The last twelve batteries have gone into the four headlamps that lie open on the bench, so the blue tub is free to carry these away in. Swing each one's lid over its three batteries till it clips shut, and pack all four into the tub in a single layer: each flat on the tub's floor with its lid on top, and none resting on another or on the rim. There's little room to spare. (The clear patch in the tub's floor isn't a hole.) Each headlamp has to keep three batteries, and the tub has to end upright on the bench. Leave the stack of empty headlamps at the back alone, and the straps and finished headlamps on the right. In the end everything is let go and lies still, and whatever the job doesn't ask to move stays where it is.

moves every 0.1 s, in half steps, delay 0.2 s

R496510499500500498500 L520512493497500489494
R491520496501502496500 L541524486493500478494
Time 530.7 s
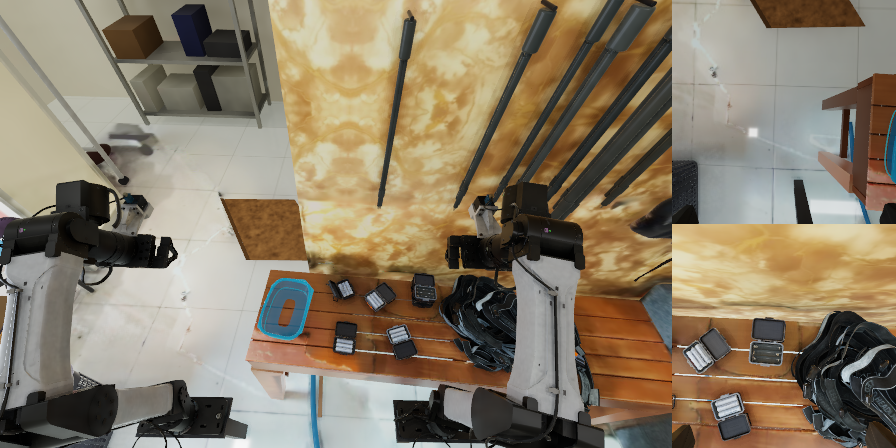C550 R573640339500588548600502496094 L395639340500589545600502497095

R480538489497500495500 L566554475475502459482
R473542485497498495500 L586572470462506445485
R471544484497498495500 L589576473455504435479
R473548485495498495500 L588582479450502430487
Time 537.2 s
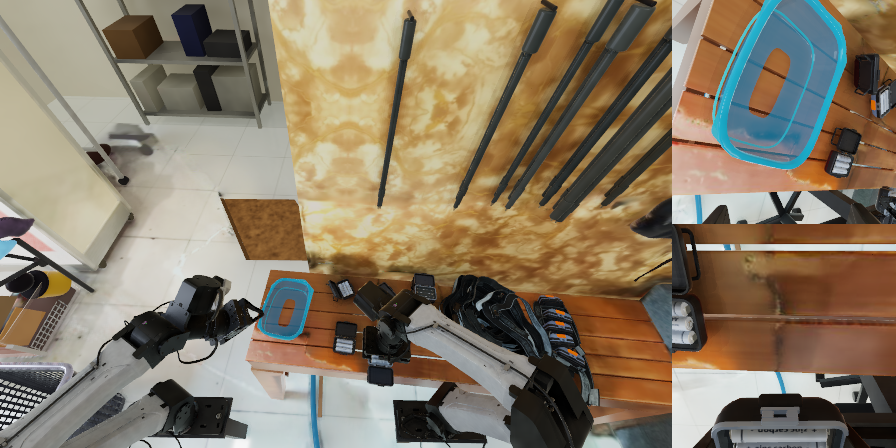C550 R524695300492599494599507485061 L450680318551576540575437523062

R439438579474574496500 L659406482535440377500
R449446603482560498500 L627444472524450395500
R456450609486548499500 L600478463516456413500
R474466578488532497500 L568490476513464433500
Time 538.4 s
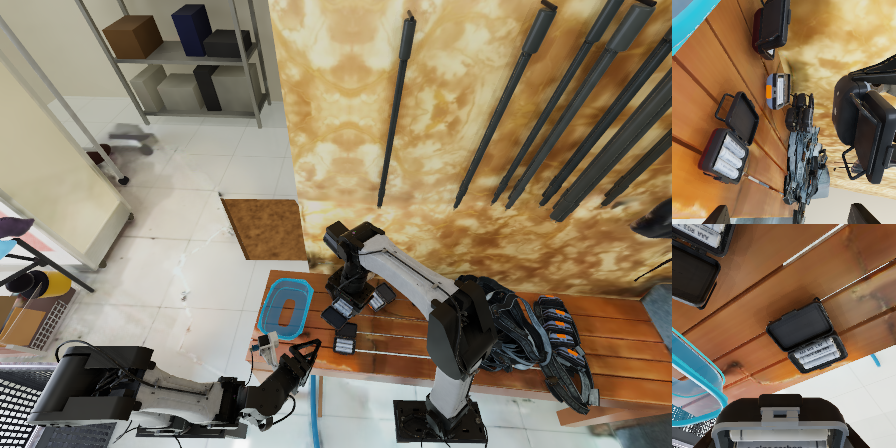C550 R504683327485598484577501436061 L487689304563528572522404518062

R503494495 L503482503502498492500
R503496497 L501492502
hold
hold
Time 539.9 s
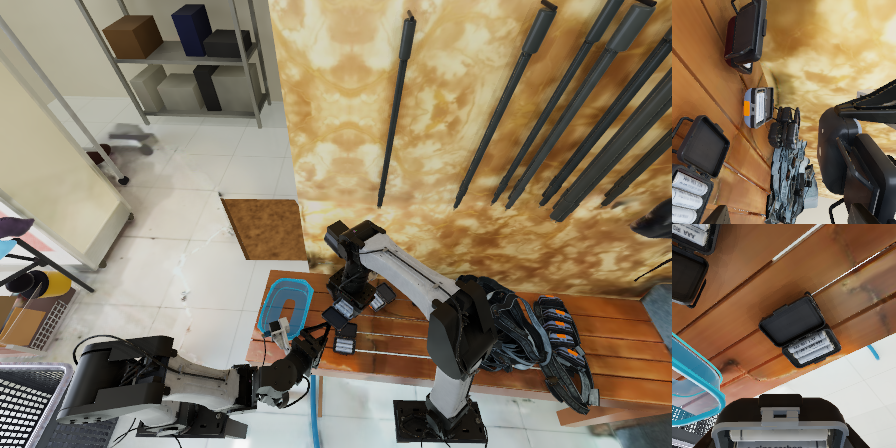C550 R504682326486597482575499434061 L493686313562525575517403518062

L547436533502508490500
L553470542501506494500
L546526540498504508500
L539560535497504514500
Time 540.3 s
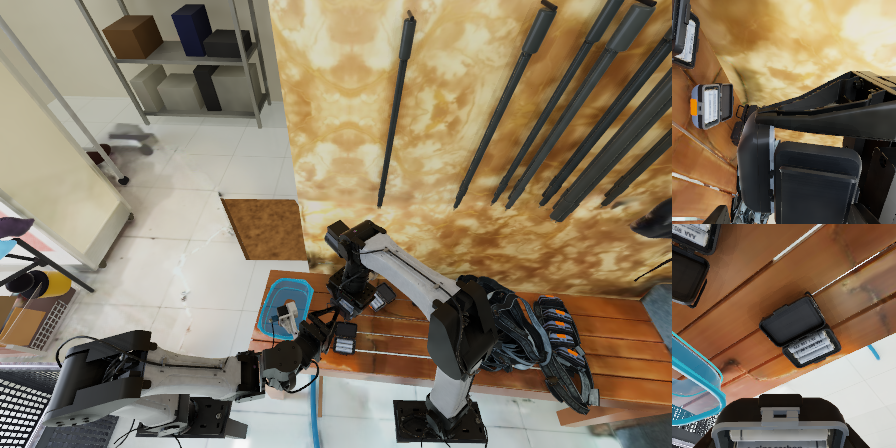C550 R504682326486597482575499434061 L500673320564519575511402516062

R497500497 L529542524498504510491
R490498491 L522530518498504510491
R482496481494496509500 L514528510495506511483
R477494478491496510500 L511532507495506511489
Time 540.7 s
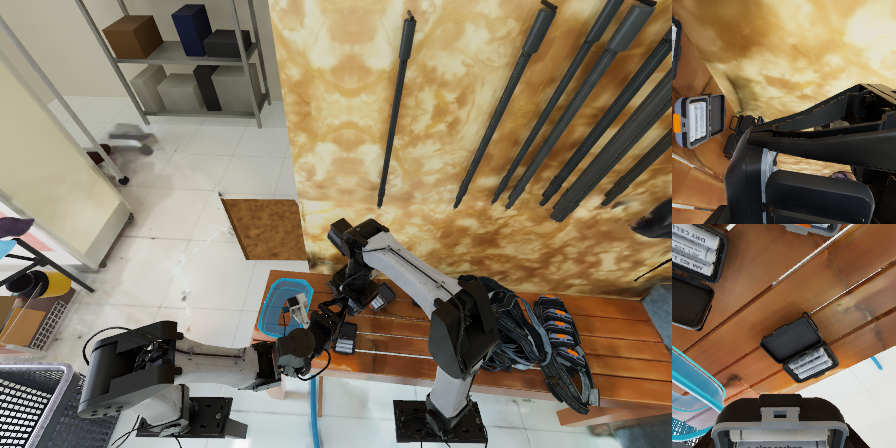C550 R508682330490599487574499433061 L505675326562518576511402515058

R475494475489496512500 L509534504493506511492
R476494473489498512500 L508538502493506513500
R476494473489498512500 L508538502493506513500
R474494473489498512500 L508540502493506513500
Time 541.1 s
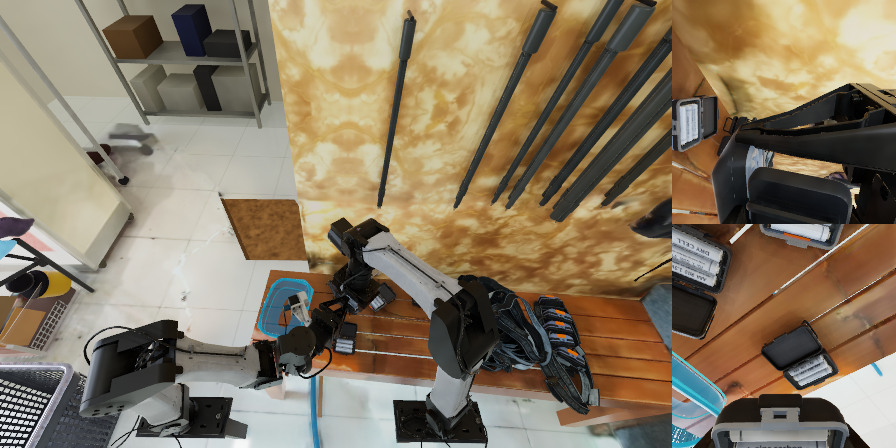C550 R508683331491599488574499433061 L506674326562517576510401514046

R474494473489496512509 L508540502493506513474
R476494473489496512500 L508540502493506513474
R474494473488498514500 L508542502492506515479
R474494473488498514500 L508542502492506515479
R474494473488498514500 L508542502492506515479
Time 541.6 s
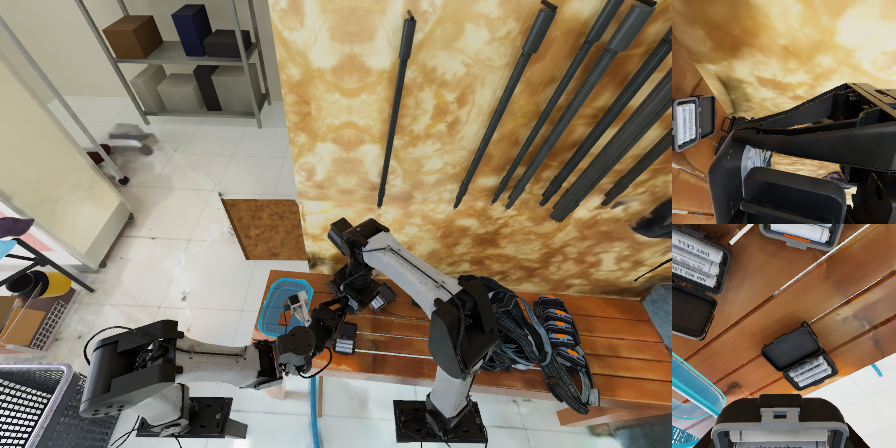C550 R508683331491599489574499433061 L506673326563517576509401514041

R474494473488498514500 L508542502492506515490
R474494473488498514500 L508542502492506515490
R474494473488498514500 L508542502492506515490
R474494473488498514500 L508542502492506515490
R474494473488496514500 L508542502492506515490
R474494473488496514500 L508542502492506515490
R474494473488498514500 L508542502492506515490
R474494473488498514500 L508542502492506515490
R474494473488498514500 L508542502492506515490
R474494473488498514500 L508542502492506515490
R474494473488498514500 L508542502492506515490
R474494473488498514500 L508542502492506515490
R474494473488498514500 L508542502492506515490
R500500500500500500500 L500500500500500500490
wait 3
R498500500500500500505 L502502500500502500522
L502502500500502500522
L502502500500502500518
L500506500
L500506500
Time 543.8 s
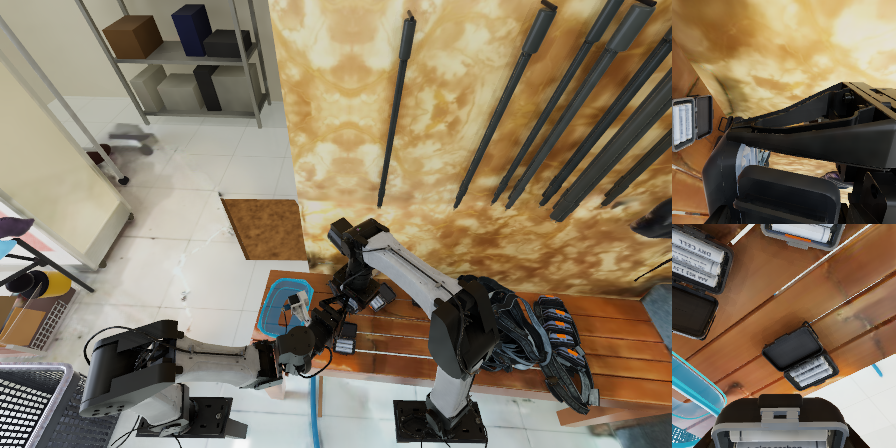C550 R508683331491599489574499433061 L506673327563516576508401513061

L500506500
L488504489
L475502475
L468496463500502498500
R509500504 L466484456504502493500
R521502516506504493500 L471496458504504493500
R525504523509504490500 L475514461503504495500
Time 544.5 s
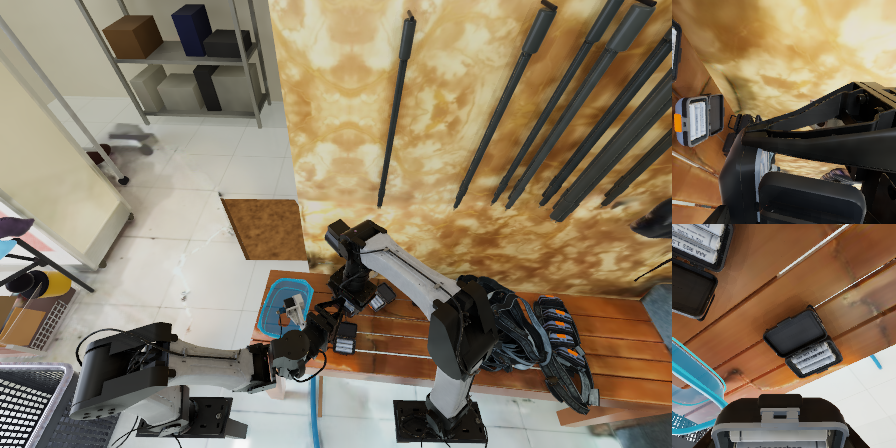C550 R505682328487598485575500434061 L503675324564517575511402514062

R521504522509502490500 L480528472502502499500
R518504519508502492500 L485540480501502502500
R515502516508502494500 L492528490
R509502513505502495500 L496512493
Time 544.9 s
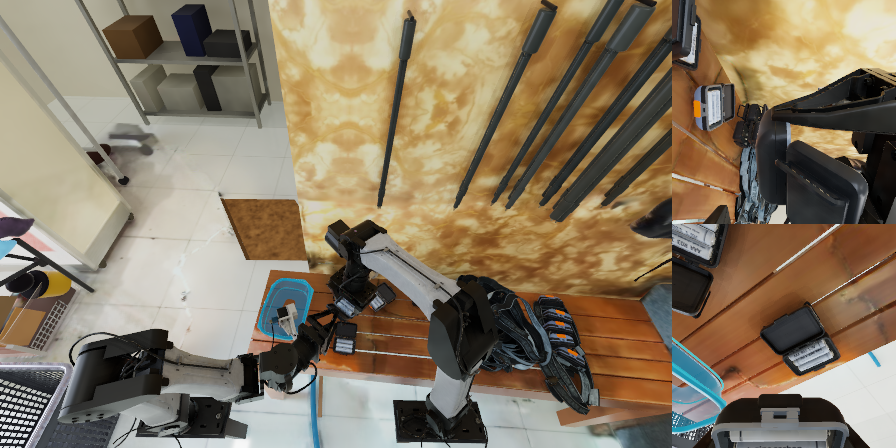C550 R506682328488598485575499434061 L499678318566517573511401513062

R504502507 L500494494
R501502504 L500490494
L500494494
L500496494
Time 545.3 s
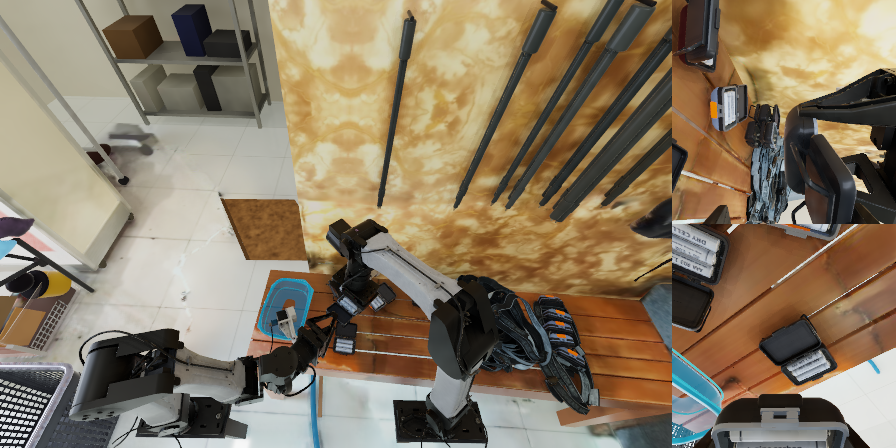C550 R508682330491599487575498434061 L498681318566518573512402513062

L499496496
hold
hold
hold
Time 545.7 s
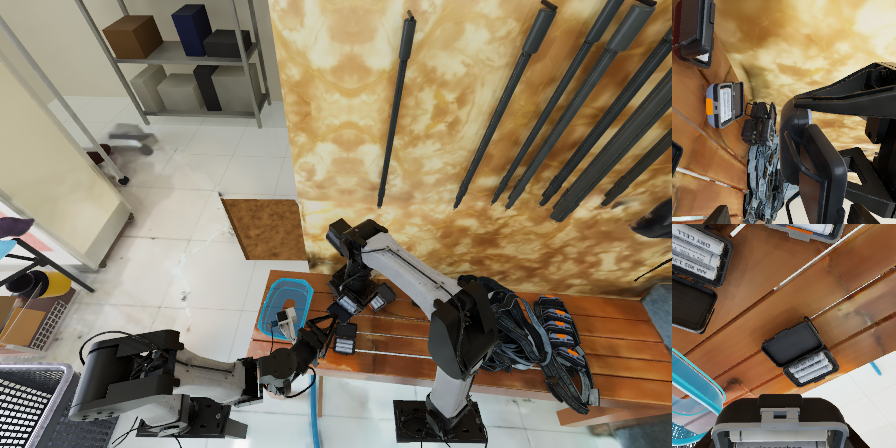C550 R507682330491599488575499434061 L498680317566516573511401512062

hold
hold
hold
L487488493500496498500
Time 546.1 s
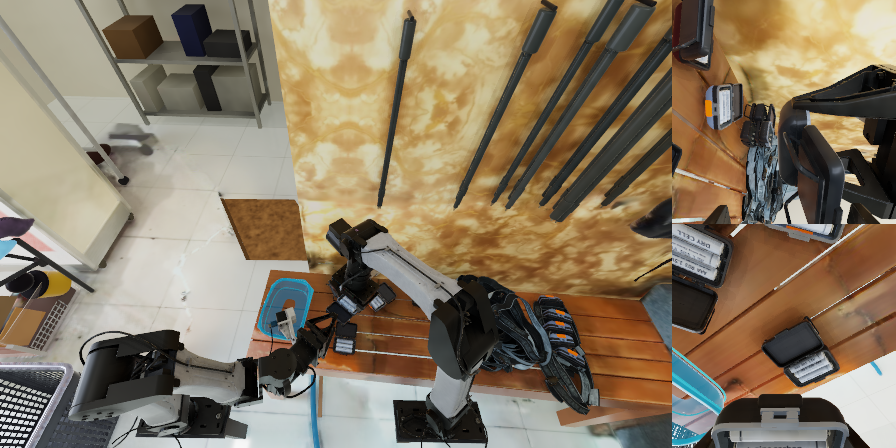C550 R507682330491599488574499433061 L498680317566516574511401512062

L474476487499494496500
L468468473501496488500
L466464465501498480500
L471510466499500487500
L478546472497500495500
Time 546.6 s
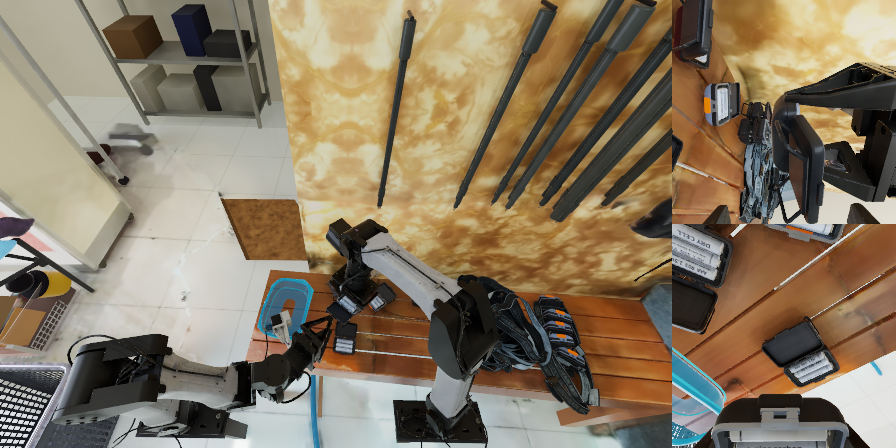C550 R507682330491599488574499433061 L495678314566514574509401511062

L485562488496498501500
L490564498495498505500
L497528503
L501502502496498491500
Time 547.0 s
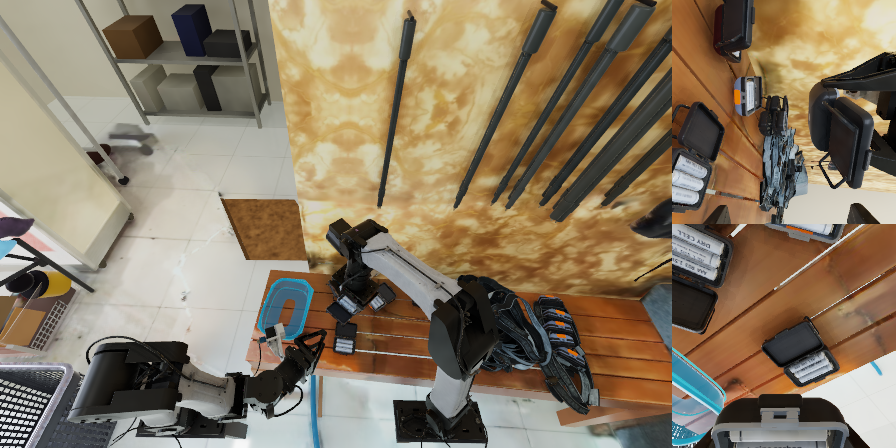C550 R507682330491599488574499433061 L491687309566517573514402510062

L501490502496498491500
L501494502498498493500
L499498504497498495500
L500498502497498495500
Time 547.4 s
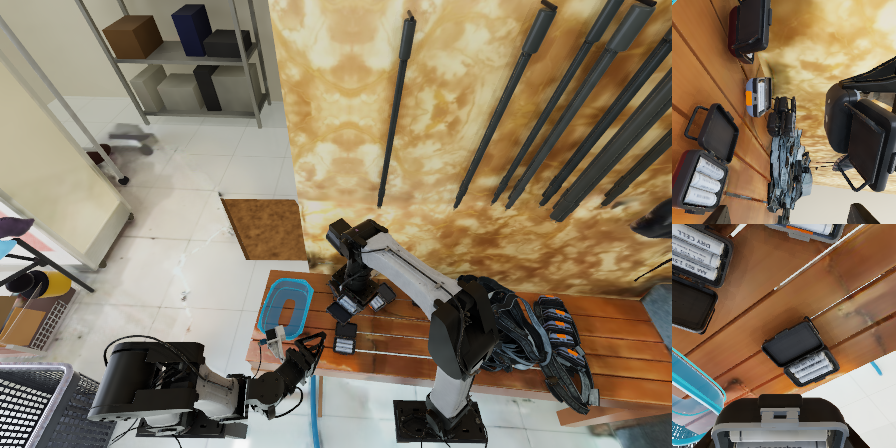C550 R507682330491599488574499433061 L491690309566517573514402511062

hold
hold
hold
L515502512
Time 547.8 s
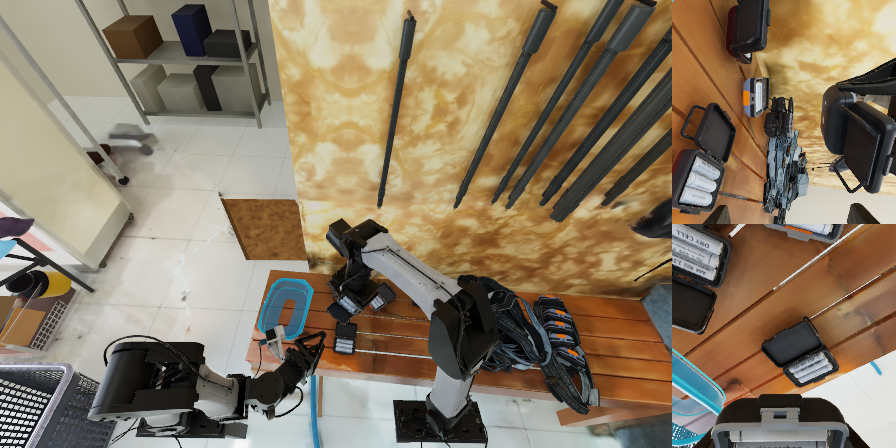C550 R507683330491599488574499433061 L491689309566516573512401512062

L534504521500504500500
L546514536500504506500
L550522548499504510500
L545490542500504508500
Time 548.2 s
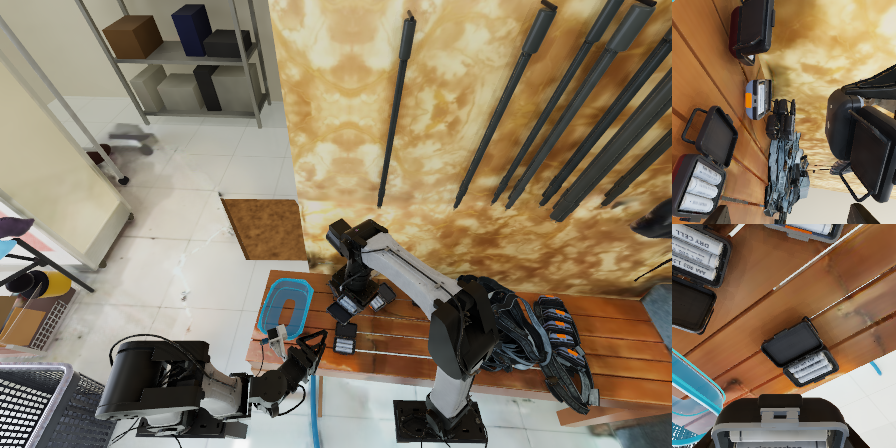C550 R507683330491599488574499433061 L493691311565517574512402513062

L540458531501506504500
L538426522502510499500
L540404522506510493500
L546434532505508497500
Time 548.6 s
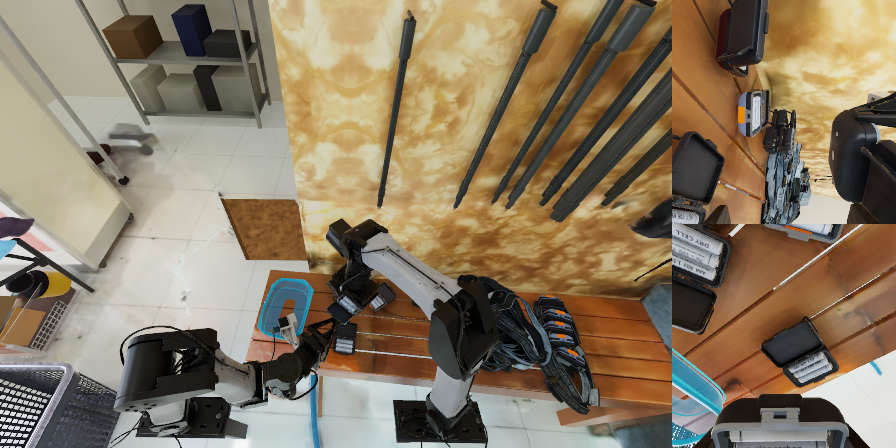C550 R507683330491599488574499433061 L498689318564518575511402514062

L554470540504506501500
L548514539501506511500
L541548535500506516500
L529532524500506515491
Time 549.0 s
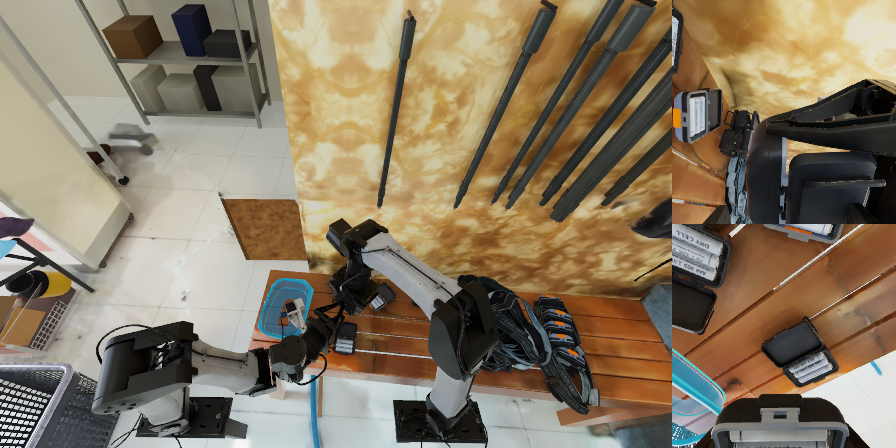C550 R508682330491599488574499433061 L504677324565512575504401512062

L524504518502506509491
R495498497 L516500510502506509485
R495496497 L511504507501504511490
R495496497 L509508504501504511495
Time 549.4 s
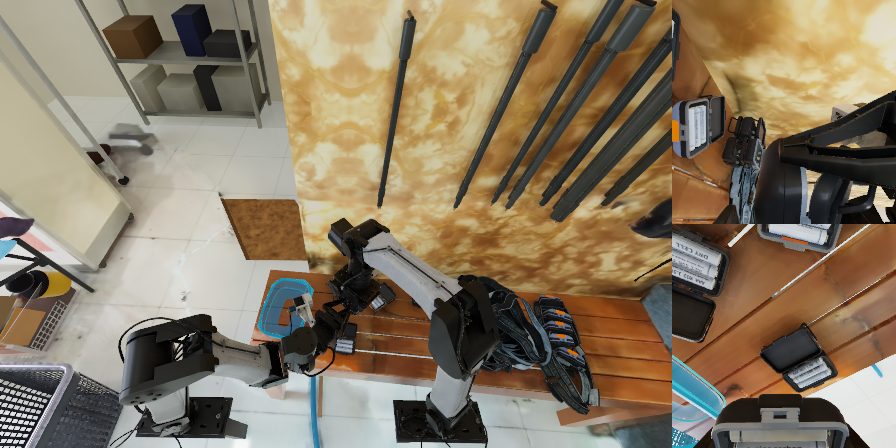C550 R509683331492599489574498432061 L508680329565514575506401513051

R493496496 L508512502501504513500
R493496496 L508512502501504511500
R495498497 L508512502501504511500
R494498499500498502509 L506512501499504510475
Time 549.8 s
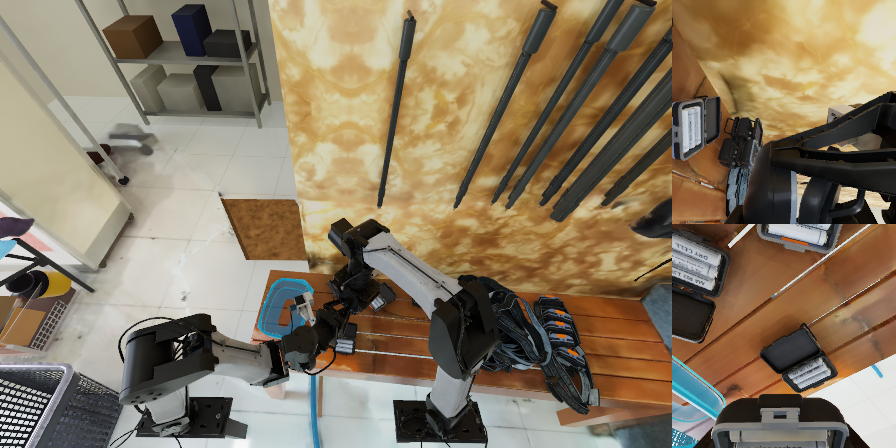C550 R509683331492599489574498432061 L509680329565513575506401512044

R494498499 L504510501500504508475
R494498499 L504506499499504504484
R494498499 L502502499500502502488
R494498499 L502502499500502502488
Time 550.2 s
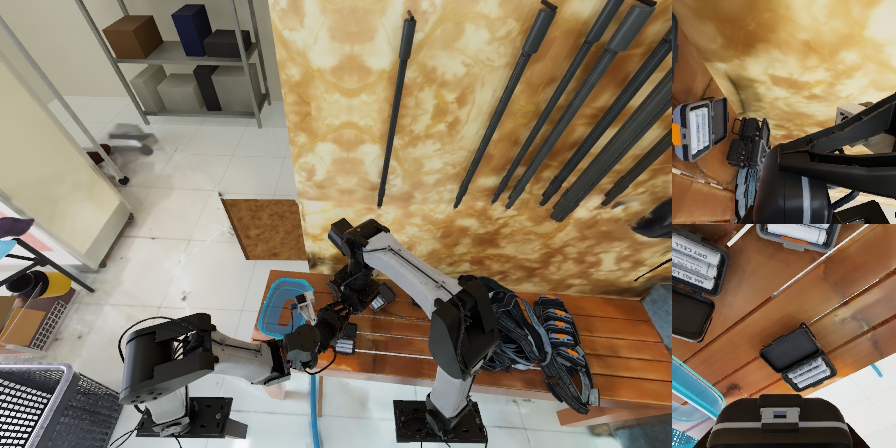C550 R509683331492599489574498432062 L509681329565516575510401512031

R494498499 L502502499500502502488
R494498499
R495498497
R495498497
R495498497
R495498497
R495500497
R495500497
R495500497 L500504498
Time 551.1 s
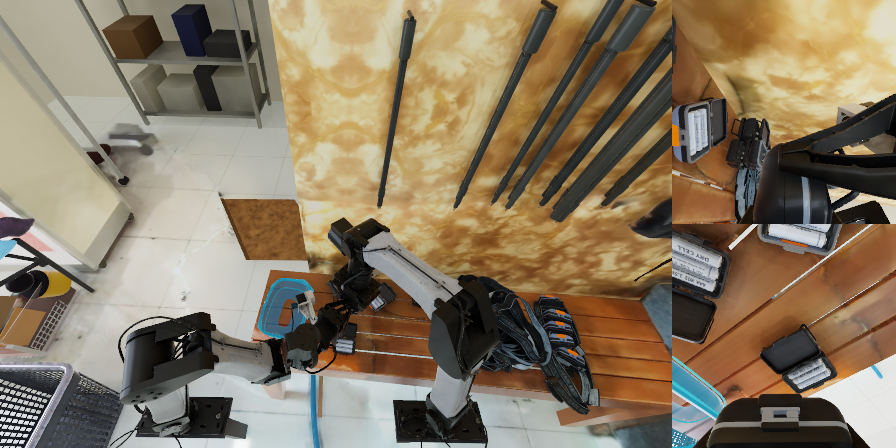C550 R509683331492599489574498432062 L509681330565516574510401512031

R495500497 L500504498
R495500497 L500502498
R495500497
R495500497 L501502496
R495500497 L500504498
R495500497497500503490 L500504498500502500515
R495500497 L500502498500502500515
L500504498500502500512
R518506517506504493490 L499496498
R521506522508506492490 L499496498
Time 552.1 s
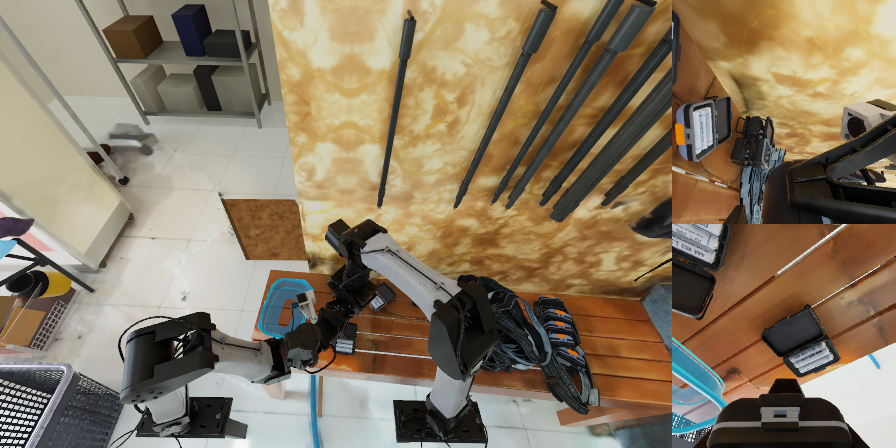C550 R506682328488598485576499435061 L510682330566517573512402512045

R521506522508506492490 L499496498
R518506519508504492490 L484504483498496500506
R518506519508504492490 L467512467497496503506
R516506517506504493490 L456520437493512511514
R515506514506502493490 L453524410491528520510
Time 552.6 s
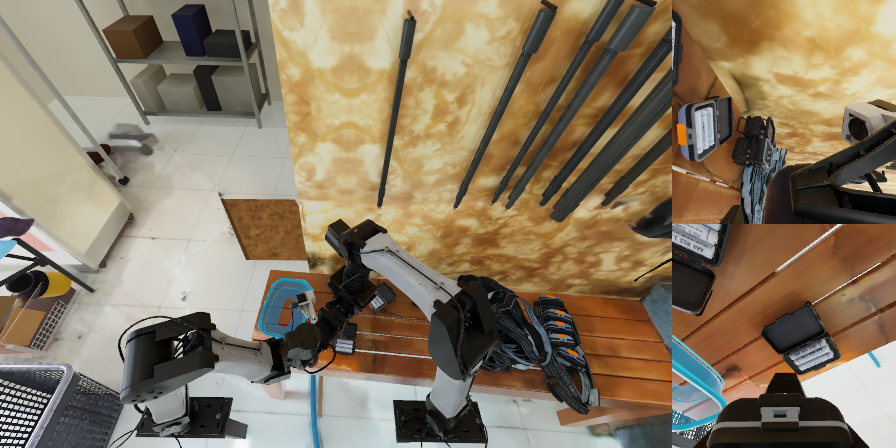C550 R505682328488598485576500435061 L509682330566517573513402512048

R511512515510480494490 L416526433487538528505
R502518515514458495490 L383528466483544535500
R476518506515428500490 L360516490482546529500
R455520499514406503490 L360500490482550520500
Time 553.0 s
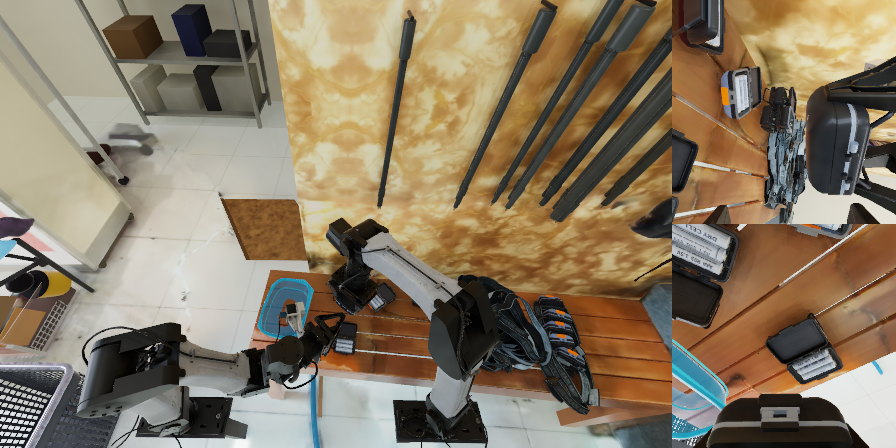C550 R507682331489599489577501436061 L499686319573528563524404515062

R434522492512390503490 L369504465484558515500
R420520490512380503490 L371512449486564513500
R417518487510376502490 L362520441492562516500
R418518483510374501490 L358522435497560520500
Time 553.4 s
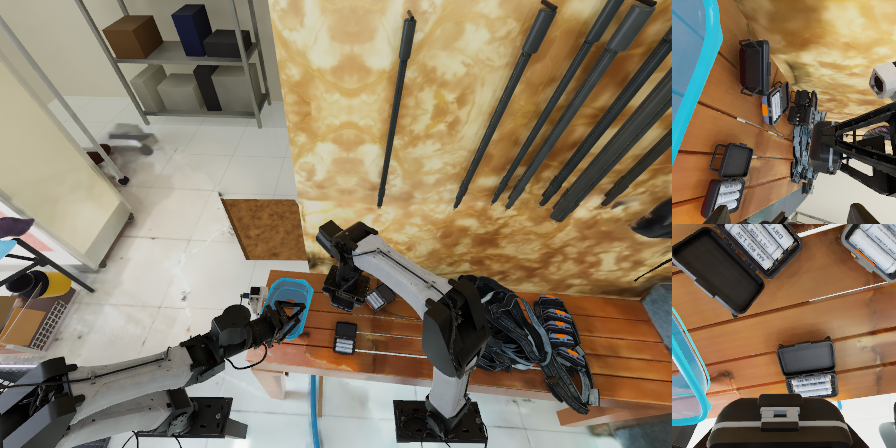C550 R501684332492600494596506471061 L473682324578537550533407516062

R420520482509374498490 L355510437500548508500
R421520478507374496490 L360482442503538495500
R419522478503374495490 L374452460501530478500
R421522476502374492490 L380436478500522469500
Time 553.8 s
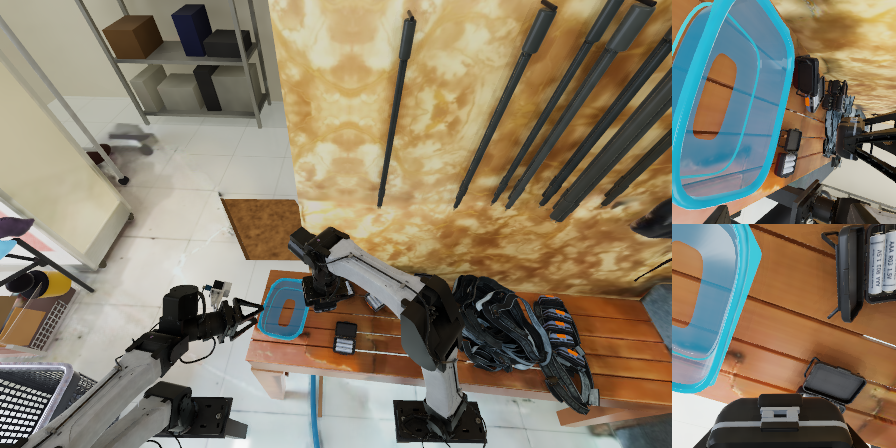C550 R489686331493600498595507530061 L445685324579547539544412515062

R421526476502376492490 L398436489502514469500
R422528474500380492490 L406436495509504473500
R417528479503394495490 L441442489514504479500
R411528484504410499490 L483454479512508485500
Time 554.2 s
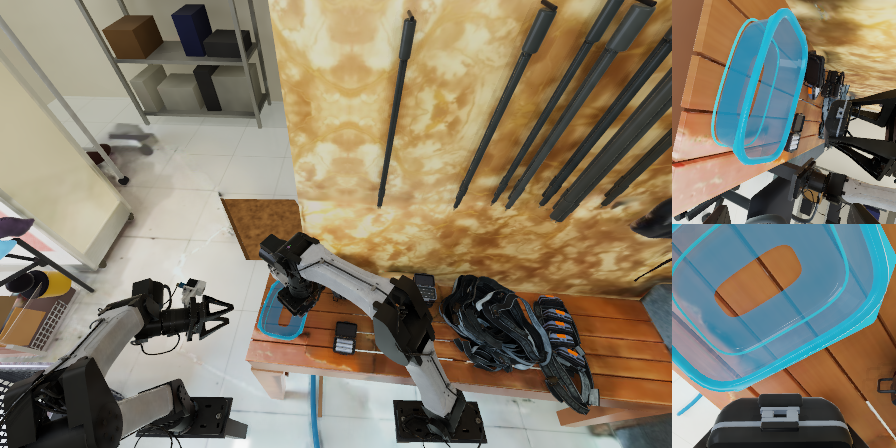C550 R475688330495600501563502578061 L427683324584543532539410518062

R446542478499438496490 L519466472509512490500
R482554473492460492490 L517474482504508493500
R503546472490476489490 L511480490503504495500
R504538476490484491490 L508482494
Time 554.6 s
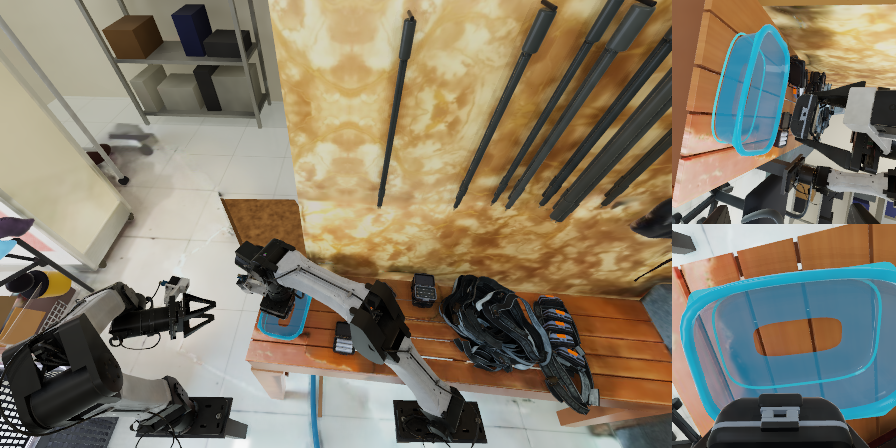C550 R464691330493600505531498595061 L420679324587537533534407513062

R497526481493488496490 L505486495
R497524481493490496490 L505490497
R497524479491492496490 L502494499
R497524479491492496490
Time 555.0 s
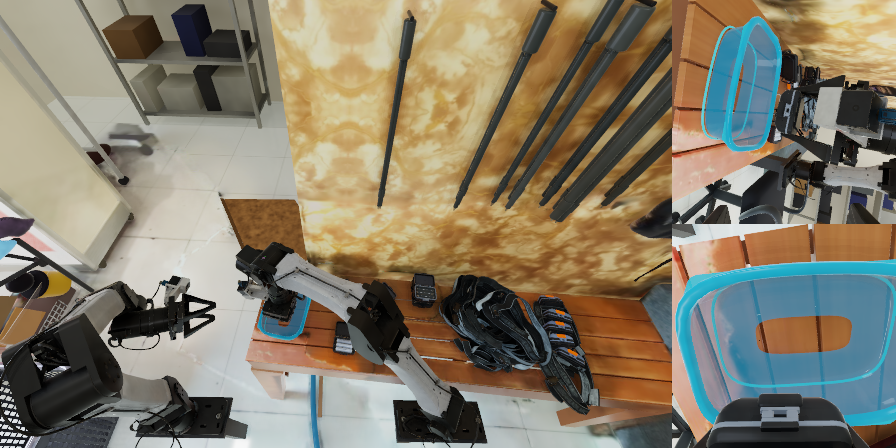C550 R465693329496600503524498597061 L422677323588535532533406511062

R499522479491494496490
R499518481493496496490
R498510485494498499490
R496502491
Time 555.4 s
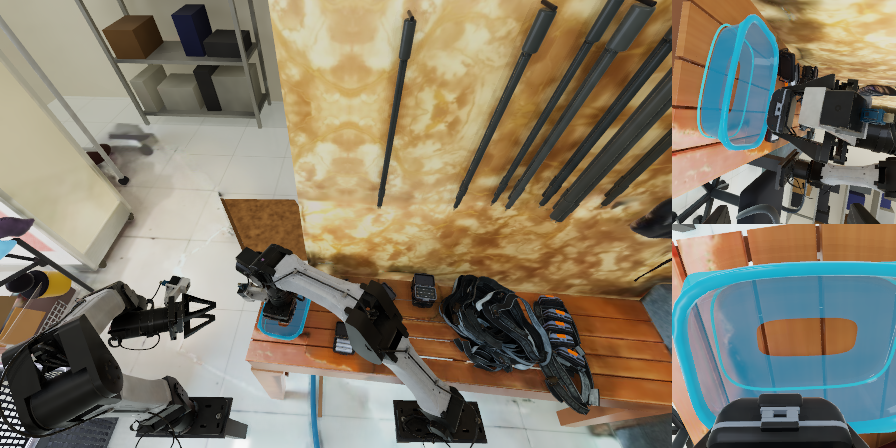C550 R465696328498600502522498598061 L422676322589534532532406511062

R499498496
hold
hold
hold
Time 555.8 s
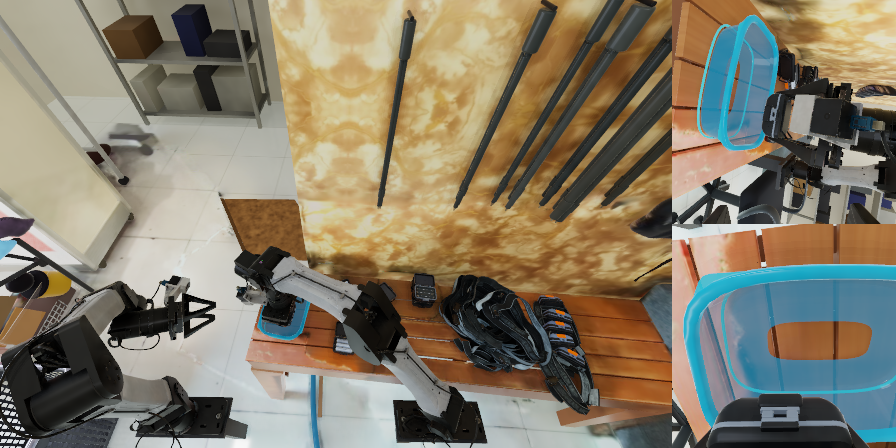C550 R465697327498600500521500598061 L422676322589534532532406511062

R501506502
R501512504501504502490
R501518502
R501516502501504502490
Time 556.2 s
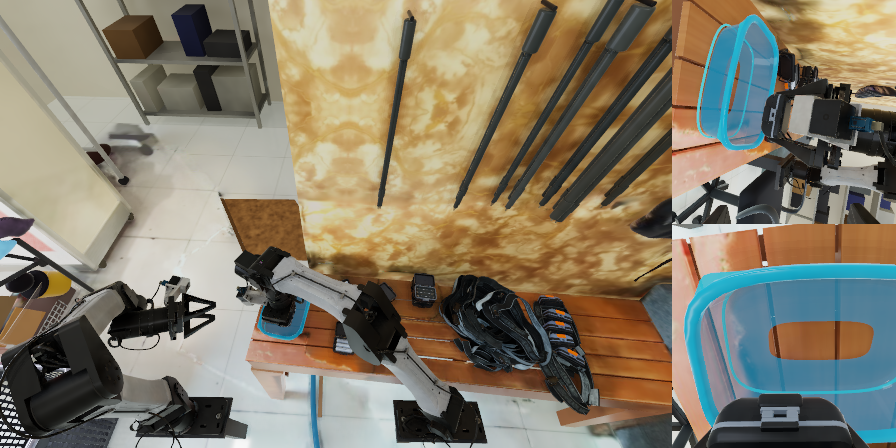C550 R465697327498600500521501598061 L422676322589534532532406512062

R496500507503504505490
R491488510505504505490
R494486509505504505490
R494484509505504505490
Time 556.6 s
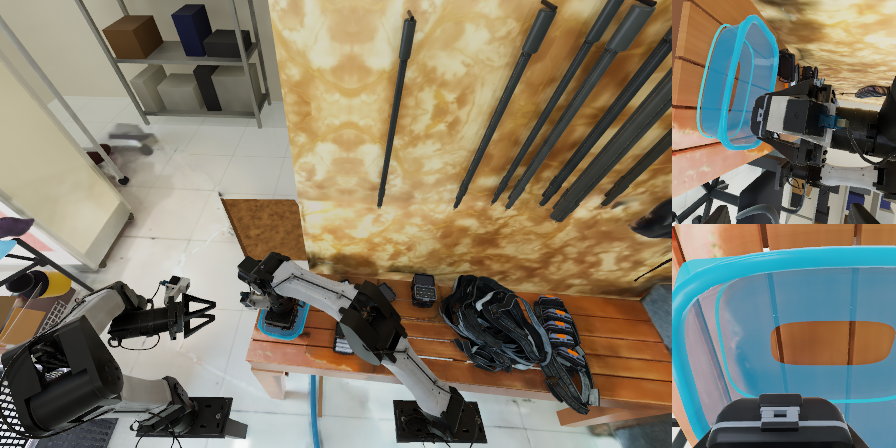C550 R466702326500600498521502598061 L422676322589534532532406512062

R496486509505504505490
R496484507505504505490
R496486507503504505490
R499486506
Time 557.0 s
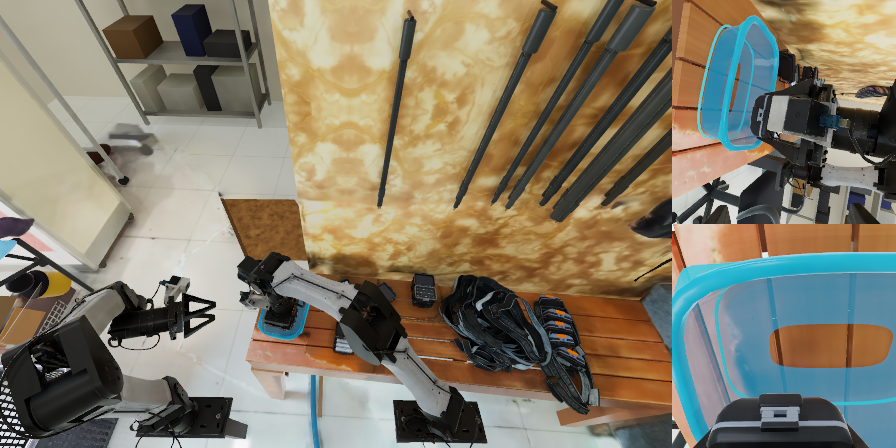C550 R466702326499600499521501598061 L422676322588534532532406512062

R498496508
R495506511505502505490
R496518509
R499528506501500502490
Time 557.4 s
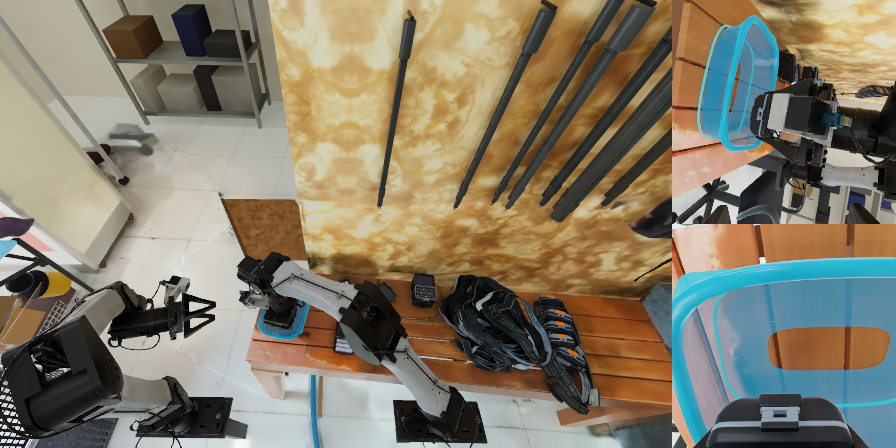C550 R465702326499600499522501598061 L422676322588534532532406511062

R495526503
R492522500
R496522499
R500518500
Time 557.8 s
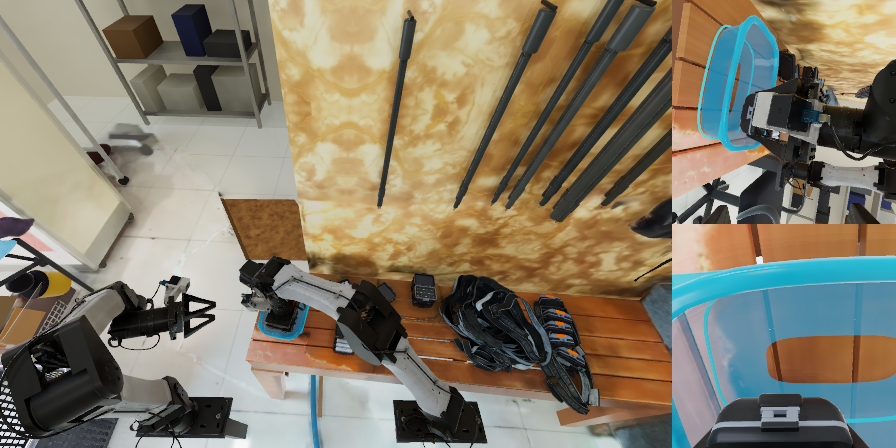C550 R465706326499600499522501598061 L422676322588534532532406511062

R502516500
R502514499
R500508498
hold
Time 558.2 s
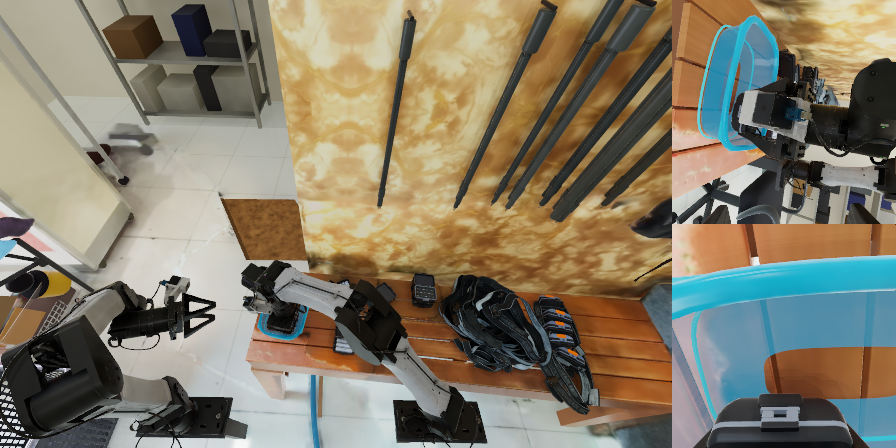C550 R466710326498600499522501597061 L422676322588534532532406511062

R497494503
R498494501
R500494502
R498494501
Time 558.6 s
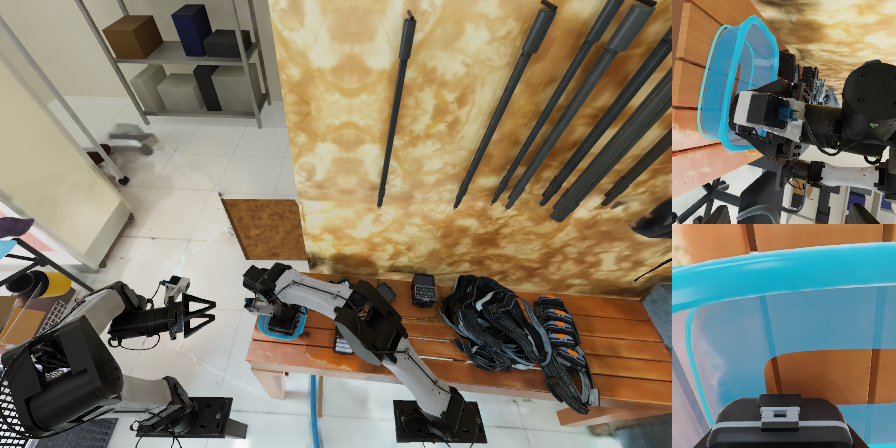C550 R466711326498600499522501597061 L422676322588534532532406511062

R500494502
R500494500
R500496500
hold
hold
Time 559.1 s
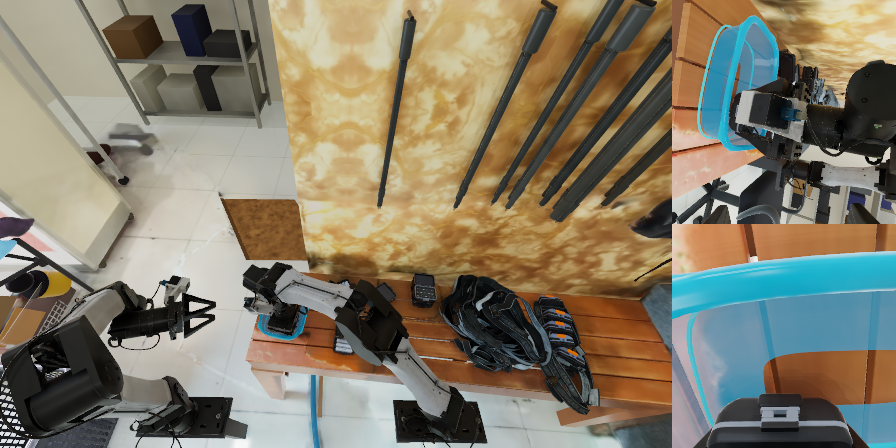C550 R466711326497600500522501597061 L422676322588534532532406511062

hold
hold
R500502500500498498514
R500502500500498498506
hold
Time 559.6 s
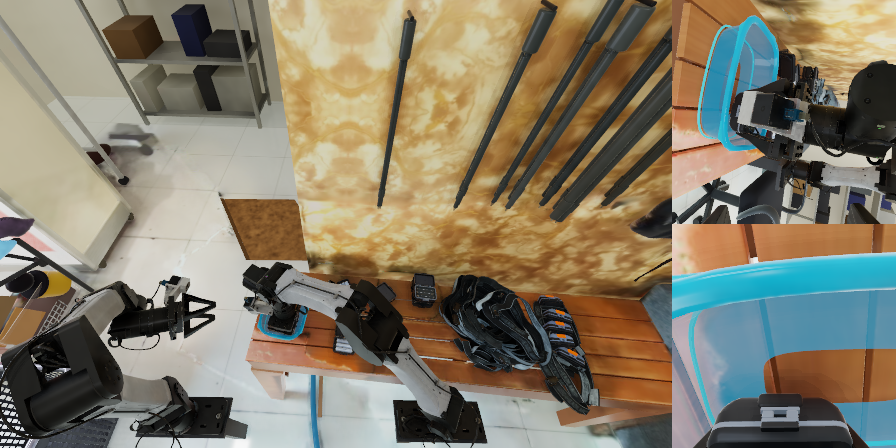C550 R466711326497600500522500597062 L422676322588534532532406511062

hold
hold
hold
hold
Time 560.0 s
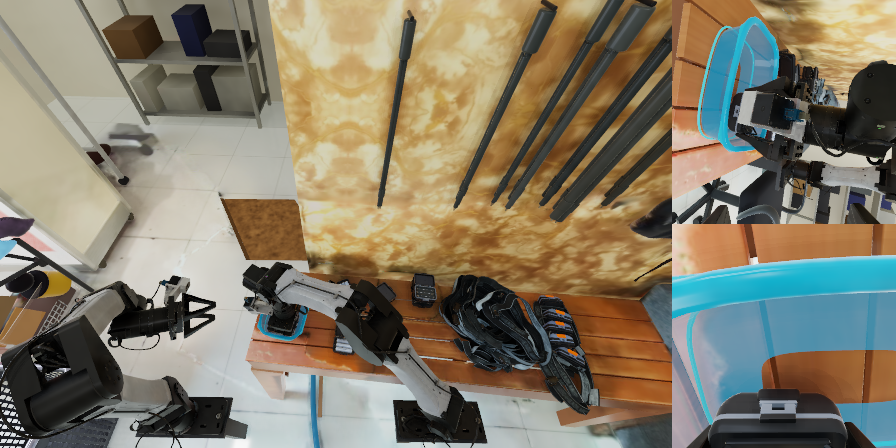C550 R466711326497600500522500597067 L422676322588534532532406511062

R500486500
R502474499
R505464497499500498500
R507458496
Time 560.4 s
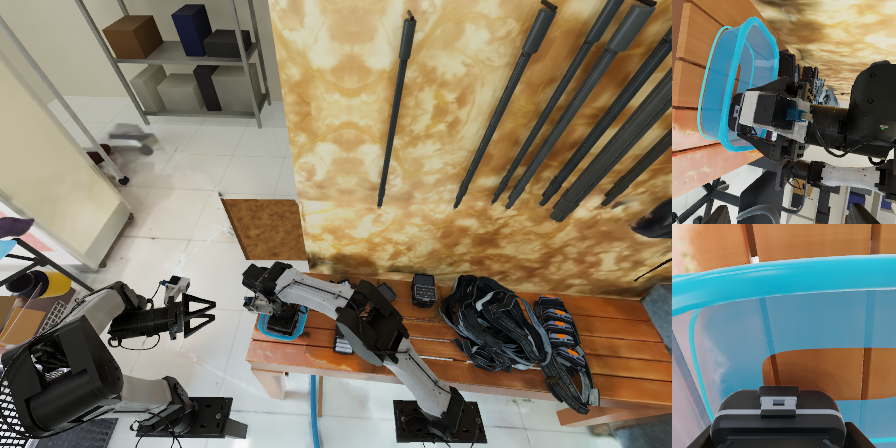C550 R466710326497600500522500597067 L422676322588534532532406511062

R510450494497502495500
R514446493497502495500
R504434501502516500506
R494430509507530506506
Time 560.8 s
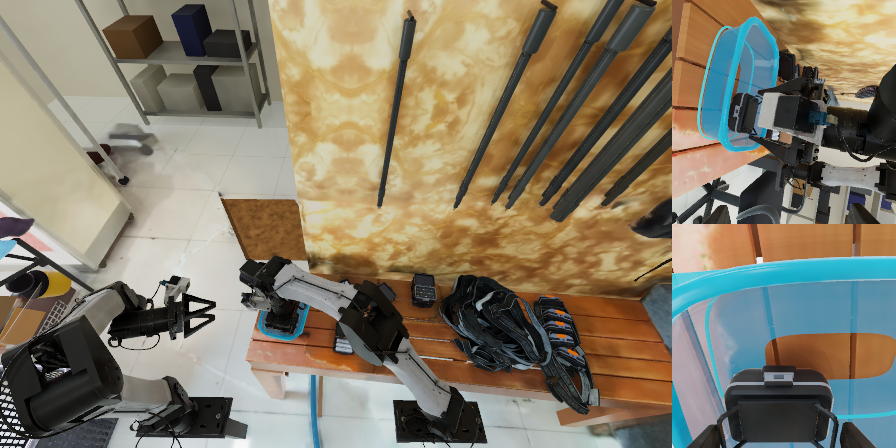C550 R465704326498600500522501597067 L422676322588534532532406511062

R520442495509556506507
R551458478507576504500
R580476460506592501506
R580482460509600504505
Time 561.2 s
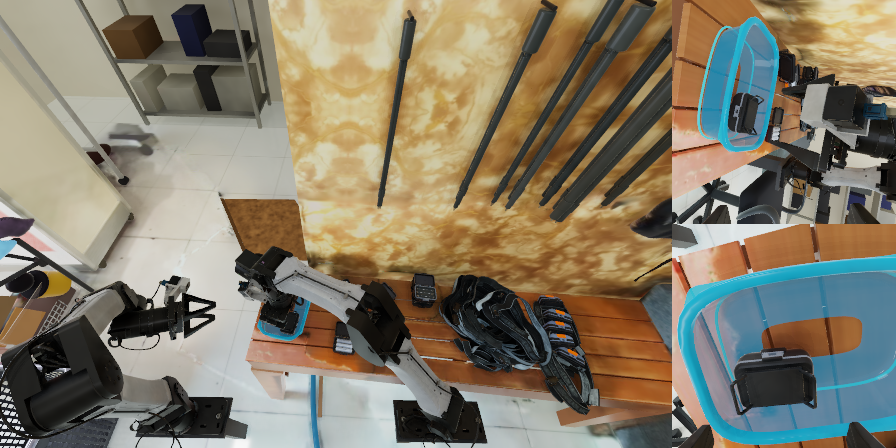C550 R466695326496600503536499593075 L422676322588534532532406511062

R575494463513604507507
R573500465512606509500
R573506465514606512505
R572510467514608512500
